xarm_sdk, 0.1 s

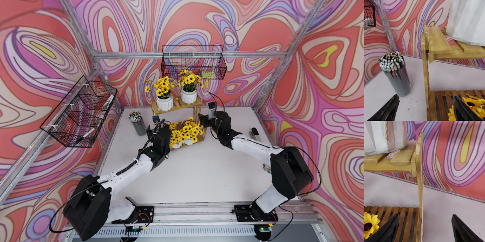R 483 -82 219, 92 32 -24, 33 -94 1, 70. L 388 200 227, 93 31 -20, 31 -95 -4, 70. Camera -50 64 794, 64 -1 -77, -1 -100 0
right.set_servo_cartesian([482.7, -81.8, 219.1, 178.7, -76.3, 20.4])
right.set_gripper_position(633)
left.set_servo_cartesian([387.6, 200.4, 226.7, -167.5, -78.1, 5.9])
left.set_gripper_position(641)

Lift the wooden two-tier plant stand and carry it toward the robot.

right.set_servo_cartesian([485.9, -76.9, 231.7, 178.7, -78.7, 20.4])
right.set_gripper_position(636)
left.set_servo_cartesian([389.6, 200.2, 235.7, -173.3, -79.4, 12.5])
left.set_gripper_position(636)
